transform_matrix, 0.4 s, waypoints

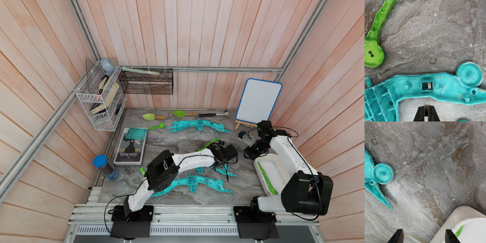R 269 -307 144, 16 11 -98, 57 -82 0, 40. L 252 -128 89, 41 -16 -90, -39 -92 -1, 4. Camera -128 67 886, 65 -1 -76, 0 -100 1
right matrix: 0.802 0.574 0.164 0.269 0.562 -0.819 0.115 -0.307 0.200 0.000 -0.980 0.144; gripper: 0.040
left matrix: 0.827 -0.386 0.410 0.252 -0.350 -0.923 -0.162 -0.128 0.440 -0.009 -0.898 0.089; gripper: 0.004

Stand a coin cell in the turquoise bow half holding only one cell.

right matrix: 0.803 0.571 0.168 0.268 0.560 -0.821 0.115 -0.307 0.203 0.001 -0.979 0.144
left matrix: 0.820 -0.360 0.445 0.256 -0.349 -0.931 -0.110 -0.128 0.454 -0.065 -0.889 0.059; gripper: 0.002
